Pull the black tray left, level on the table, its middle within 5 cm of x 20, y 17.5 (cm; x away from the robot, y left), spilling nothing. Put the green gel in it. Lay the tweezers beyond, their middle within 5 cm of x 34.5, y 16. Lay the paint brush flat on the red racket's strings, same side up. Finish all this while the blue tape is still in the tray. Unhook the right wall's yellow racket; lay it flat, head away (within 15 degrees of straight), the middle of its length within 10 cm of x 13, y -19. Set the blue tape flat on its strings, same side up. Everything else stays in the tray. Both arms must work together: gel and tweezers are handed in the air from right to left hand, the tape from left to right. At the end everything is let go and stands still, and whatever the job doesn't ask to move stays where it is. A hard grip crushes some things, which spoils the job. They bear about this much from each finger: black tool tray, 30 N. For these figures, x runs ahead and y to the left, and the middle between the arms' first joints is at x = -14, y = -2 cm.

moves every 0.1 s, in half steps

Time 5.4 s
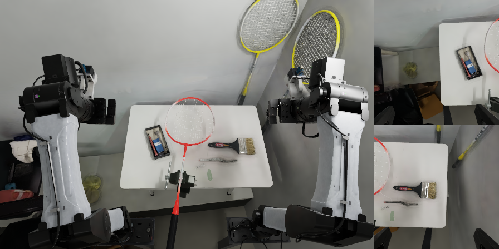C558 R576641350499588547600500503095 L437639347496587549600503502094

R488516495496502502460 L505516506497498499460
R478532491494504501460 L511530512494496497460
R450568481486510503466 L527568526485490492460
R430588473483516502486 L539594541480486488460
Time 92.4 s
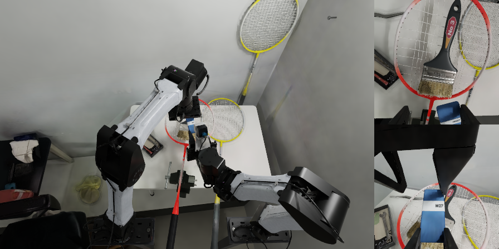C558 R510674357468518593595503532026 L502670367508597523599490509060

R684546581474510484500 L358438490519494519500
R703590597466522477500 L340454474509490531500
R687614597461518477500 L356464471505488531500
R580614580464480487500 L442472487510500515500
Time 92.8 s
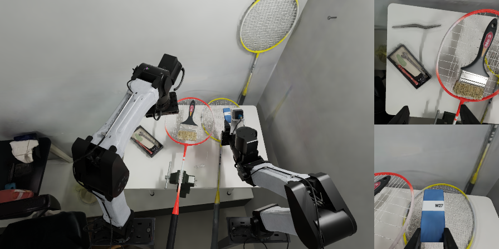C558 R547687373489536593599498512026 L481665366496596528599500516060

R533604589470466495500 L486484491507506505500
R509580583482466500500 L495484496505504502500
R501562572492468502500 L497478499509502500500
R490542546504476503500 L498478501509500500500
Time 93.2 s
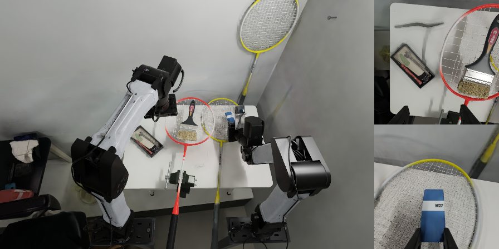C558 R553706384482552583598499521026 L480666365494596527599502514060

R484536531508480503500 L498478501509500500500
R480524517511486503500 L500480500508500498500
R483516515513490503500 L500482500506500499500
R485502515513492504500 L503490501
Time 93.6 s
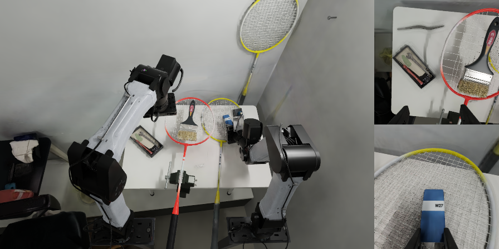C558 R552713386479552583597499525026 L480663365494595530599502514060

R489500513511492503500 L504496503
R488498508509494504500 L504500503
R489496506506494503500 L502500504
R490496503504494503500
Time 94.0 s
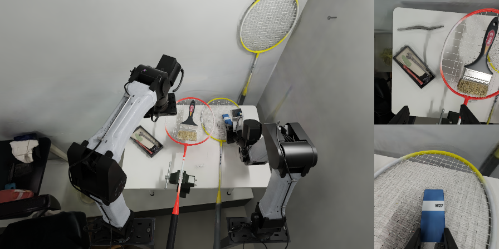C558 R552713387478550584597499526026 L480663364494595530599502513060

R490496503504494503500
R490498503504494503500
R490496503504494503500
R492498502
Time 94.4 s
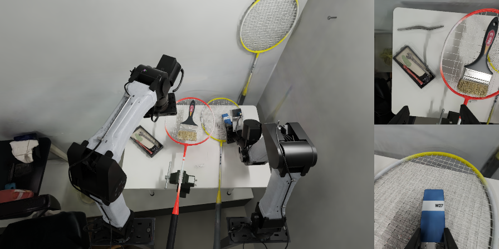C558 R551713387476549584596499528026 L480663364494595530599502513060

R494498501
hold
hold
hold
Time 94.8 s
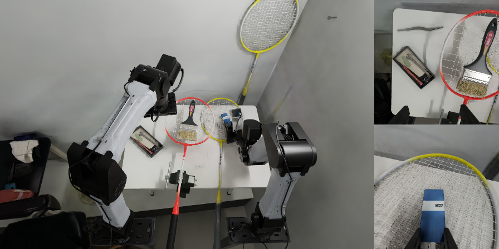C558 R551712387475548584596500529026 L480663365494595531599501513060

hold
hold
R500502500500502500520
R502502499500502500520
R502502499500502500513
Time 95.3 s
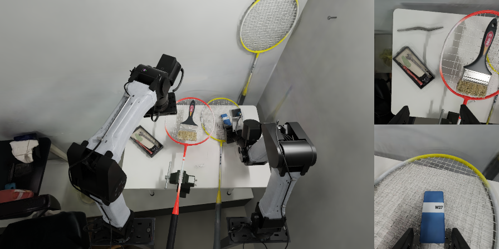C558 R551712387475548584596500529045 L480663365494595531599501513060

R503502501
R502502499
hold
R506480490
R507456483
R510408463
R514366452
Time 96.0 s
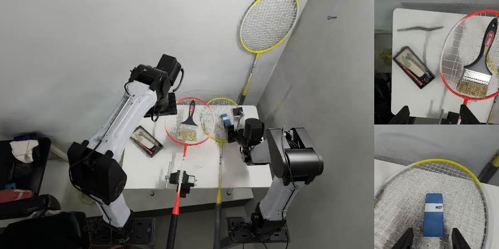C558 R551704385475546585596499528045 L480663365494595530599502513060

R515380451
R510426454491498500500
R503498462479496499500
R500528473478496500500
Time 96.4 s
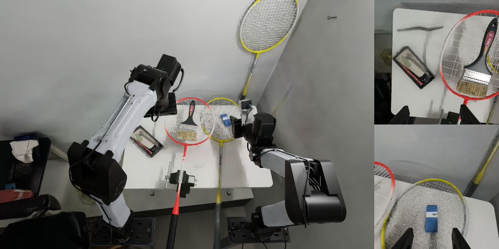C558 R553689380476544587596499527045 L480663365494595530599502513060

R499518485487496500500
R498502492496496500500
R498494496
R496492497
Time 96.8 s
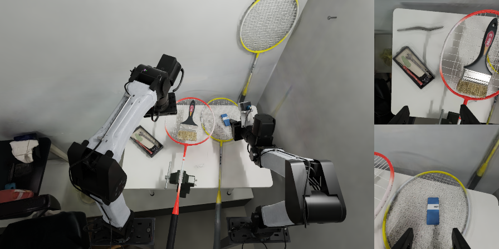C558 R554692379476548584596500528045 L480663365494595530599502513060

R497492499
R497488499
R499486503
R499488503
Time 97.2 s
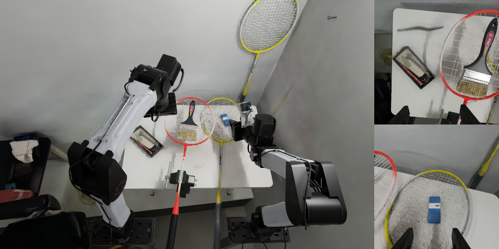C558 R553691378475548584596500529045 L480663365494595530599502513060

R500492504
R499496503
R501496502
R501500502
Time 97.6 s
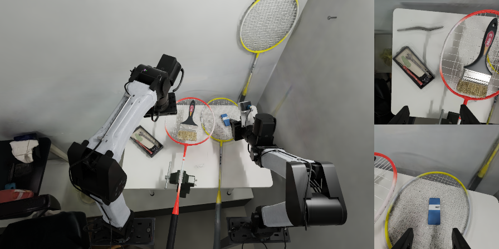C558 R553690379475548584596500529045 L480663365494595530599502513060

hold
hold
hold
hold
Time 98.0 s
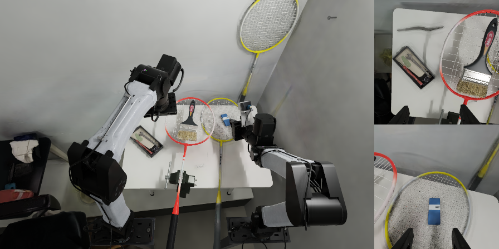C558 R553690379475548584596500529045 L480663365494595530599502513060

hold
hold
hold
hold
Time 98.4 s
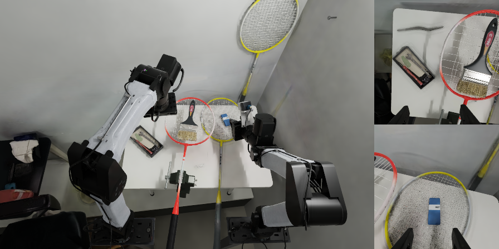C558 R553690379475548584596500529045 L480663365494595530599502513060

hold
hold
hold
hold
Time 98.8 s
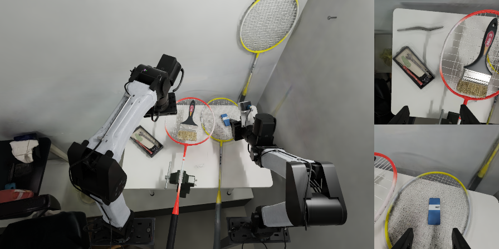C558 R553690379475548584596500529045 L480663365494595530599502513060

done
